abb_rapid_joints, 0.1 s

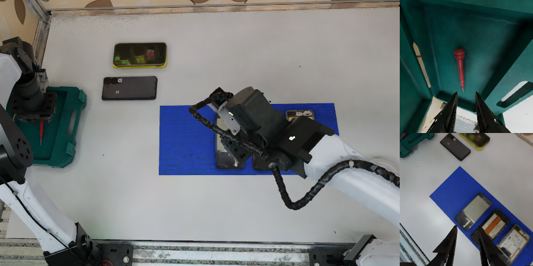R joints 47 87 65 -35 1 1, 270 -26 155, 40 39 -83, 71 -71 1, 36. L joints 20 122 94 -67 -16 12, 346 482 55, -17 22 -96, 11 -96 -24, 33. Camera -1 -5 847, 36 7 -93, 2 -100 -6
T_ROB_R: MoveAbsJ [46.5,86.9,65.3,-34.6,1.3,1.2], vmax, fine, tool0;
T_ROB_R: g_MoveTo 36.3;
T_ROB_L: MoveAbsJ [19.7,122.0,93.9,-66.7,-15.5,11.7], vmax, fine, tool0;
T_ROB_L: g_MoveTo 33.0;

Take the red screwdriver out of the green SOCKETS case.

T_ROB_R: g_MoveTo 35.9;
T_ROB_L: MoveAbsJ [20.2,123.2,95.3,-68.6,-16.8,11.5], vmax, fine, tool0;
T_ROB_L: g_MoveTo 31.6;
